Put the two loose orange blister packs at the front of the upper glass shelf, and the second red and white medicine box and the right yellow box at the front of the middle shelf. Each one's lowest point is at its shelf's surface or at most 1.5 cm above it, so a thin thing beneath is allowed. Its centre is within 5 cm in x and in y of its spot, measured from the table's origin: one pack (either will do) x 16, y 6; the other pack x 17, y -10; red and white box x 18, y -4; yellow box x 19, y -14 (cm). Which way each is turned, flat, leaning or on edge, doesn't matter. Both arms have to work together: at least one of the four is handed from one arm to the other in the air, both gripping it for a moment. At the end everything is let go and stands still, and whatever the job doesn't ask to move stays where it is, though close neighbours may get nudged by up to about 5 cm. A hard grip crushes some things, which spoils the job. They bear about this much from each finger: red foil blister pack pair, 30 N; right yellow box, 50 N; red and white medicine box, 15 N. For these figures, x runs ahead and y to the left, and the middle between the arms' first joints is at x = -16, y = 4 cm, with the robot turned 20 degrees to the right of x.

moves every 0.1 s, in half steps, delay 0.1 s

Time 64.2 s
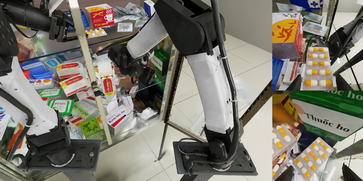C545 R512615399542562566582504444077 L459552371582545535541496409064

R503484516495458493494 L490472504504494501500
R501476516497458492494 L480458503506486501500
R498478514499458492494 L470442501510480500500
R504490510497462492494 L459440494510470498500
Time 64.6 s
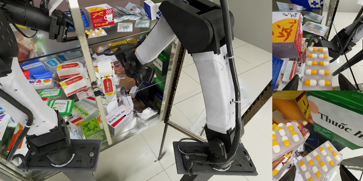C545 R512616401532560573590504458070 L458551371581546536543494410065

R507500507495468493494 L454438491511464494500
R508514501493476493494 L454444481511460492500
R506524497491482493494 L455454473509458492500
R505528493491486495494 L458460466507458493500
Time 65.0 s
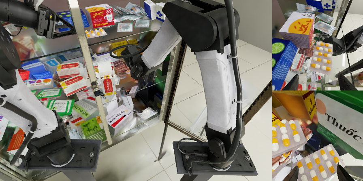C545 R513617403524560577595500470060 L449546367570547553562495422065

R506534489489488496494 L462460464509458494500
R505534491489488498494 L468460463510462496500
R501534492489486498494 L472460464510464496500
R497524494494480499494 L482466479507478495500
